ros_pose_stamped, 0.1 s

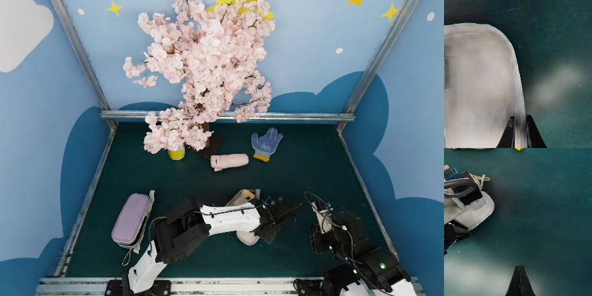R 163 -253 135, 64 17 -75, 26 -97 0, 0. L 199 -111 27, 24 -20 -95, -63 -77 0, 12. Camera -122 67 891, 63 -3 -78, -1 -100 3
right_pose: {position: {x: 0.1628, y: -0.2525, z: 0.1352}, orientation: {x: -0.926, y: -0.123, z: -0.354, w: 0.047}}
right_gripper: {position: 0.0000}
left_pose: {position: {x: 0.1990, y: -0.1105, z: 0.0274}, orientation: {x: 0.930, y: -0.332, z: 0.146, w: 0.054}}
left_gripper: {position: 0.0116}

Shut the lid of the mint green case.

right_pose: {position: {x: 0.1631, y: -0.2524, z: 0.1355}, orientation: {x: -0.926, y: -0.123, z: -0.354, w: 0.047}}
left_pose: {position: {x: 0.1990, y: -0.1106, z: 0.0276}, orientation: {x: 0.931, y: -0.332, z: 0.146, w: 0.054}}
left_gripper: {position: 0.0022}
